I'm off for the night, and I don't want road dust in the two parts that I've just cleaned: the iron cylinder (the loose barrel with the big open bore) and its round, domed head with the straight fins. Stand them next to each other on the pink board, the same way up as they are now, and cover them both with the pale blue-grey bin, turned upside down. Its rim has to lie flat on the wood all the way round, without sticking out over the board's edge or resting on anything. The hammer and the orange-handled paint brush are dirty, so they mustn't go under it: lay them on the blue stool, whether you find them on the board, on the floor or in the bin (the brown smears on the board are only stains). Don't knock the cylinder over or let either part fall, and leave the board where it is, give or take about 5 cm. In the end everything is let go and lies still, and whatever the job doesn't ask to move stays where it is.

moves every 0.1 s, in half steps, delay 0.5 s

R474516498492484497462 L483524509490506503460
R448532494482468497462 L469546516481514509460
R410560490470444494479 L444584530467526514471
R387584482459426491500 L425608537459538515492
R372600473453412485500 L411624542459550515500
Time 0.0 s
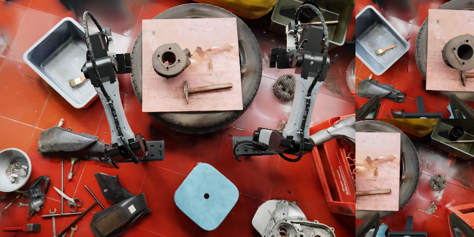C578 R592757363497588548600501505094 L445760357498589545600499507093

R366602469453404483500 L407630544461560515500
R364604467459400479500 L407630544467568512500
R366604465465398478500 L407630546473572510500
R366606465474396476500 L405628546481574509500
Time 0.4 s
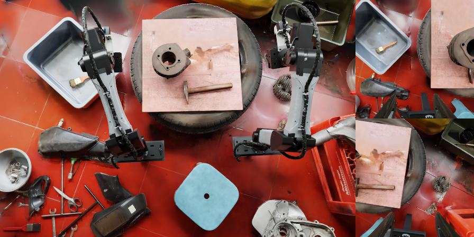C578 R583761364490591541598500522056 L440768360498594535600501501049

R368606471481394479500 L402624549487576507500
R371608475491396479500 L402620553493578508500
R375610477497398480500 L402620557499578508500
R393606481505410482500 L404624554503574508500
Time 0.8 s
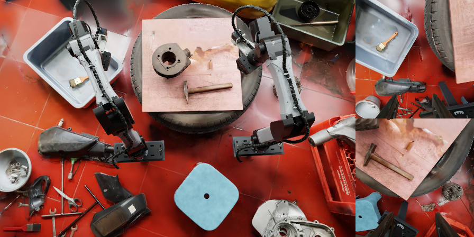C578 R559777361484598513575503567056 L426790367501599513597502475047

R409604486507420486500 L404626552505572508500
R448596492507446490500 L404628552507566511500
R474592498505466492500 L404632554509560513500
R498564500502482494500 L413634548509550515500
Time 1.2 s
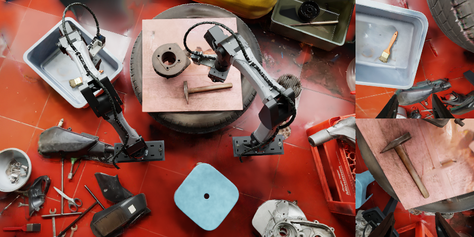C578 R535794357492600498529505596056 L411813374503600503583499444047

R502536500500490496500 L419636545511542515500
R504516498498494496500 L438628534509530513500
R508512495496496496500 L452620527509520509500
R511512491494496494500 L471600520506512506500
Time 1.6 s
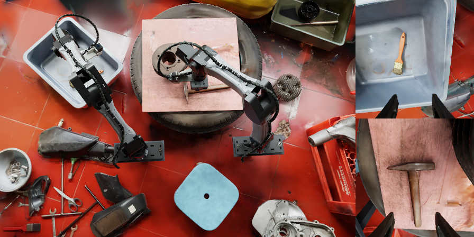C578 R520809354498600499492501600056 L397835381501600503561502421047

R513512489495496492500 L481586515506508504500
R513512487493496491500 L487552511504504502500
R513510489492498493500 L491528507
R511506489494498494500 L494510504
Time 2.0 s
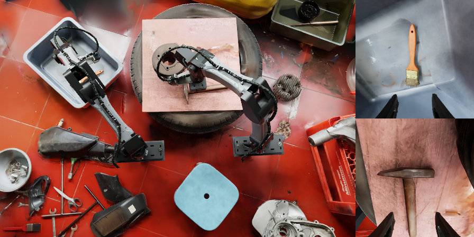C578 R519814356498600502488498599056 L386858386497600507545508411047

R507502492 L496506500
R504500494 L500508496
L500508494
L502510494
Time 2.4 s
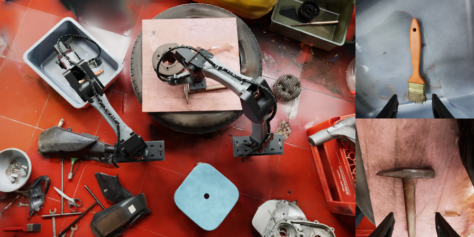C578 R519815356499600502487498599056 L384870388495599510542511410047

L505508492
L507508490
L507504492
L506502494
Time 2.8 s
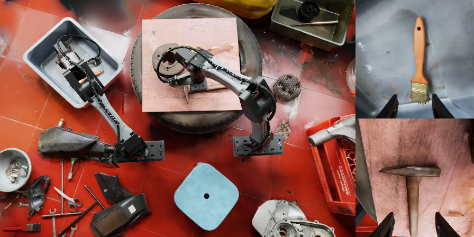C578 R520815355501600500486501599056 L383870389494599511541513410047

L504500498
hold
hold
R498522498 L500522504
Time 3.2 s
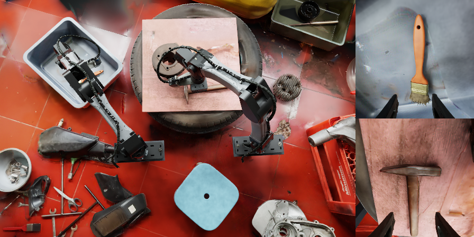C578 R520815354501600499486501599056 L383871388494599511541512410047

R496542496 L496544506
R494562496500498502500 L496566506
R488570501 L494576506
R483562509506498506500 L493566508
R479552513507498509500 L489550513506498504500
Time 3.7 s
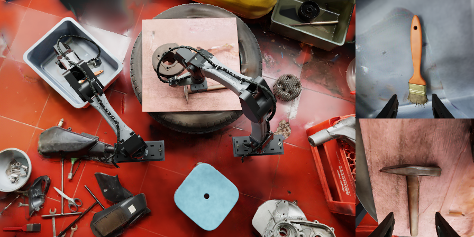C578 R520816354501600499486501599056 L383872388495599510541511410047

R479528513507498509500 L487524517508498505500
R481510513507500509500 L487504519508498505500
R483500511506500506460 L489500515506500504460
R487498509504500504460 L493502510504500502460
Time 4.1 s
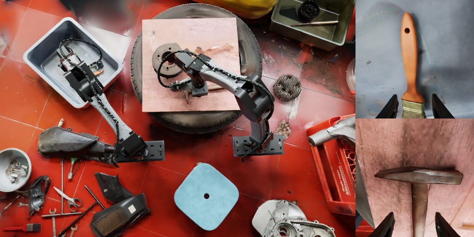C578 R522825352504600496486504599056 L384882386497600507542508409047

R489498507504500504462 L495502508504498502473
R492498505502500504476 L496502506504498502484
R492498505502500504477 L496502506504498502484
R492498503502500504477 L498502504502500502484
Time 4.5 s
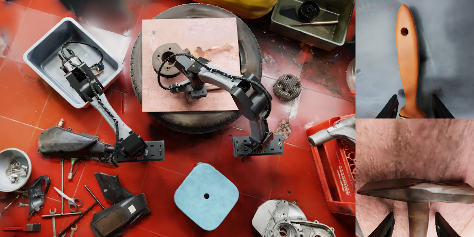C578 R521831353503600498485502599047 L383887387496600508542509410037

R492498503
R492498503 L502502498
R492498503 L502502496
R492498503 L504502496
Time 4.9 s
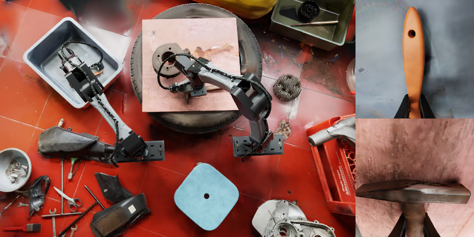C578 R521831353502600499485502599024 L383887388495599509542510410016

R494498504 L504502496
R494498502 L504502494
R494498502 L504502496
R494498502 L504502496
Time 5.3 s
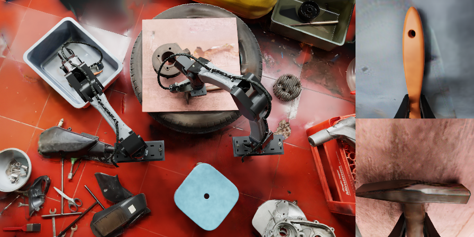C578 R521831353502600499485502599024 L382887389495599511541512410016

R494498502 L504502496
R496498502 L504502494
R496498502 L504502496
L504502496
L504502496
L504502494
L502502494
R500470494 L504470496
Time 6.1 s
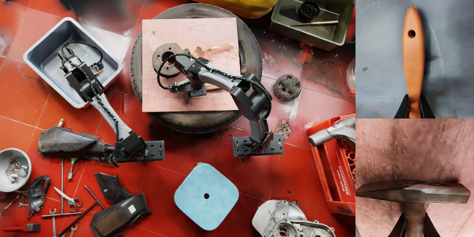C578 R520831353502600499485501599024 L382887389494599511541512410016

R501440490 L504438496
R494432441500490498490 L502390496
R496432387500480494490 L494340506
R503452336499472490490 L503300516506502504490
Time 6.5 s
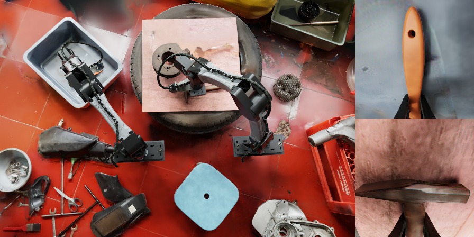C578 R520831353501600499485501599024 L382887389494599511541512410016

R515478313497468486490 L519284517508506507490
R525502317497470484490 L554302498504510502490
R526512327499472484490 L583332482500514500490
R523514335501472488490 L608360467496516498490
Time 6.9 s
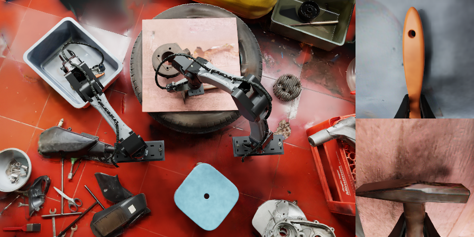C578 R516826351498600501481499598024 L386884384498600505542506409016

R517514339502472494490 L613370462496518498490
R517518341502474498490 L611372461500520500490
R517522343502476498490 L607372461504520502490
R517528345502480500490 L609380455504524504490
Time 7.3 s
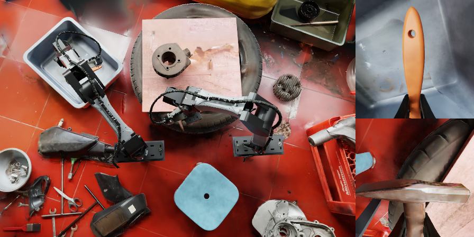C578 R512824320501600499458501591024 L390858383498600506540507409016

R518536347502482498490 L614388452504526504490
R522552349504486496490 L614400446504528504490
R518556351504490498490 L612406442504530504490
R510556360504496502490 L600418443504530504490
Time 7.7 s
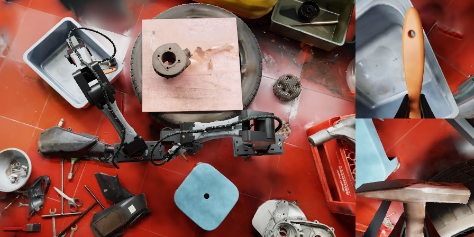C578 R512828290504600499438503578024 L410843375502600501530500405016

R503556370504502506490 L588428448506528504490
R500564408504508506490 L567442456504524504490
R500574440504510504490 L553452463504520504490
R497570482506510502490 L527462482504512504490
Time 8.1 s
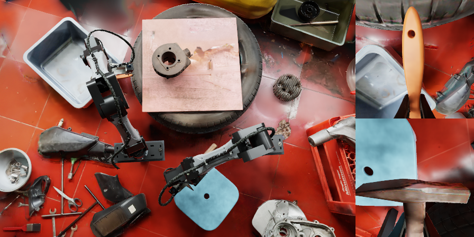C578 R515835262504600499425503566024 L430829366502600500516499401016

R492564503506510502490 L509470493506506504490
R491536509504508502490 L498474502506502504490
R493516514504506502490 L496474504508502505490
R499504518506506500490 L496474506508502505490
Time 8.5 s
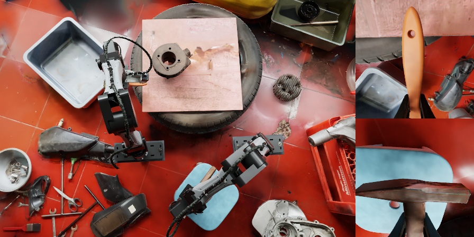C578 R517846239502600499420502560024 L445821357502600499501499400016

R504502522508506499490 L494474506508502505490
R508502525508506499528 L496476506508502505490
R508504525510504497528 L496482506504502504490
R508502525508504497524 L497488508
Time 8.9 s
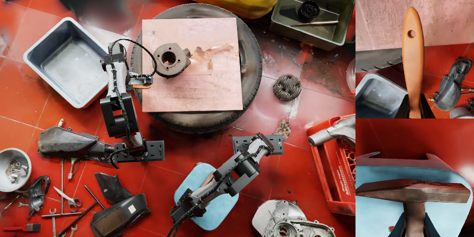C578 R516855236501600498422502562024 L449820355502600498497498400016

R507502520508502499500 L497494508
R507502517506502498500 L499496508
R505500510 L500500504
R502498504
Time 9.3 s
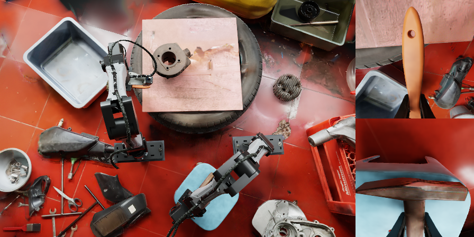C578 R516855235500600497422502563038 L448818354501600500497500400016

hold
hold
hold
hold
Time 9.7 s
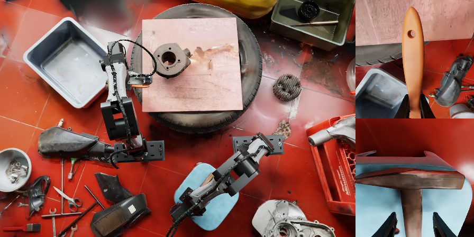C578 R517856237501600500423501564050 L448817355500600501497501400016

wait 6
R498482498
R498464498
R498446498
R496438496
R503428514496502496500
R510424535495506488500
R530424582490516477500
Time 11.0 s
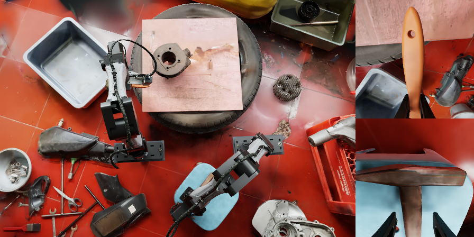C578 R517855238502600501423501564050 L448817355500600501496501400016

R550428614486522467500
R577440640485532459500
R589448642485538457500
R597456639487546457500
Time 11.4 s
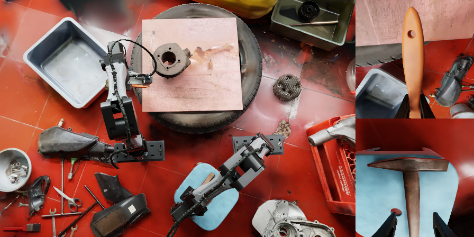C578 R517846239501600500424501565050 L448817355500600501496501400016

R599458635489554459500
R599460631493562461537 L525492486502508500490
R603462631496566464537 L550486467500518500490
R608464628498572466520 L588476438500536500490
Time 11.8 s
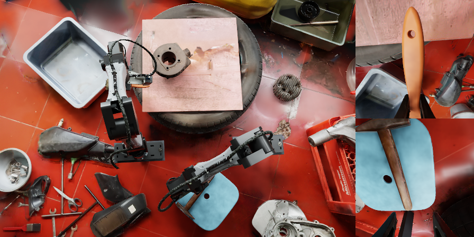C578 R521834260511599494439512578050 L448817355500600501496501400016

R612464626500574466500 L608470409500546502490
R614468620502576468500 L622472382498560502490
R616470616502574472500 L623478370494568504490
R619476604500574478500 L618490362492576503490
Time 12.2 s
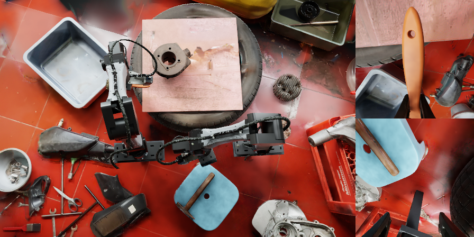C578 R533828286523596484474522594076 L449817355500600501494501400016

R618480596499572482500 L612498361490580503490
R614486590501574490500 L600508358488580503490
R608490588504574496500 L594512362490580503490
R608500592508578505500 L588520362490580503490
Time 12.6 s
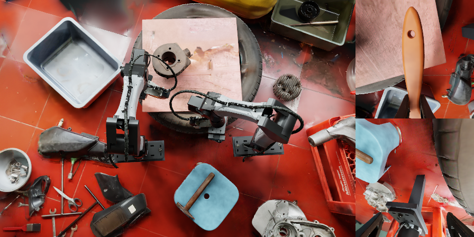C578 R547823309523594473525521595087 L469812345500600505463505407016

R610508592511582509500 L586524362490578503490
R614524594517582513500 L584532359490574503490
R614532598523584516500 L588538360492570503490
R615544602531578516500 L590542360494564502490
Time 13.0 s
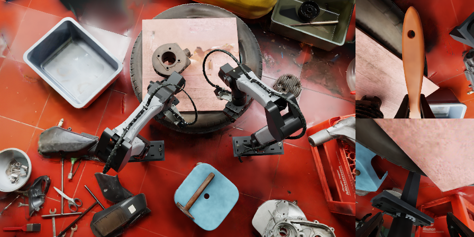C578 R567820327513593466569516571087 L491810324502600503422503438016

R617550610537576517500 L598538362496558496490
R621564612539564511500 L600540362498550494490
R622572615542556505500 L598544360499544492490
R622586615542538495500 L592552358499540492490
